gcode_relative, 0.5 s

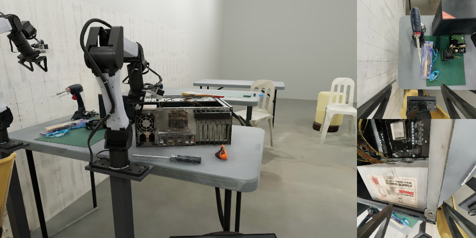R 255 -247 172, 25 6 -97, -88 -40 -25, 92. L 270 354 328, 48 0 -88, -1 -100 -1, 92. Camera -613 -773 393, 90 35 -26, 37 -93 0

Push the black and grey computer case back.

T1 G91 G1 X0.2 Y0.1 Z-0.3 A-0.1 B-0.1 C0.0 S91.8
